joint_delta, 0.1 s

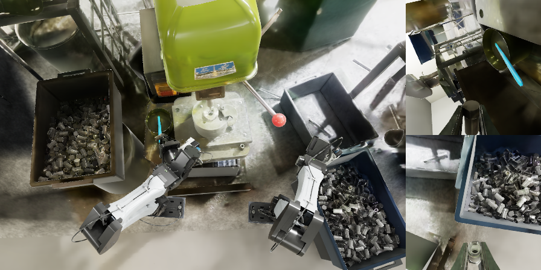R joints -25 65 30 -35 20 29, 178 -376 55, 16 -44 -88, -85 -52 11, 16. L joints -41 51 20 -20 -61 61, 242 214 137, 81 45 -38, -46 9 -88, 20. Camera -93 14 1183, 32 5 -95, 6 -100 -3

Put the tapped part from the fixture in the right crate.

R296637569509463366494 L370600458583452678495
